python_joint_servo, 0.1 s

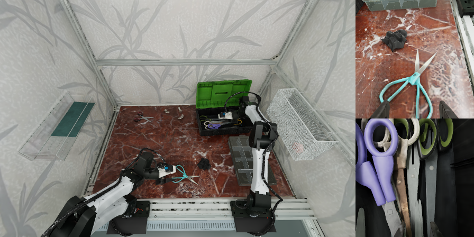R joints -7 148 130 -56 -34 -101, 556 -273 41, 28 53 -80, 93 6 36, 24. L joints -30 56 13 0 42 40, 151 88 90, 13 -85 -51, -99 -9 -10, 51. Camera -111 52 879, 63 1 -77, 0 -100 -1
right.servo_j([-0.121, 2.586, 2.261, -0.986, -0.593, -1.768])
right.gripper.move(0.024)
left.servo_j([-0.525, 0.975, 0.230, -0.007, 0.733, 0.696])
left.gripper.move(0.051)

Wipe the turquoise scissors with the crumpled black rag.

right.servo_j([-0.119, 2.486, 2.233, -0.971, -0.571, -1.720])
left.gripper.move(0.052)
